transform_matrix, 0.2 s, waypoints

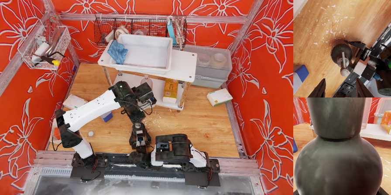R 159 41 50, 98 18 -7, 18 -98 0, 75. L 168 44 225, 9 -13 -99, -83 -55 0, 46. Camera -173 -21 932, 55 3 -84, 5 -100 0
right matrix: 0.070 0.180 0.981 0.159 0.014 -0.984 0.179 0.041 0.997 0.001 -0.071 0.050; gripper: 0.075
left matrix: 0.546 -0.834 0.085 0.168 -0.823 -0.552 -0.132 0.044 0.157 0.002 -0.988 0.225; gripper: 0.046

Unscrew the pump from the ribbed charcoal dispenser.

right matrix: 0.070 0.180 0.981 0.159 0.012 -0.984 0.179 0.041 0.997 -0.001 -0.071 0.050; gripper: 0.034
left matrix: 0.669 -0.742 0.051 0.164 -0.738 -0.671 -0.080 0.044 0.094 0.016 -0.995 0.213; gripper: 0.041
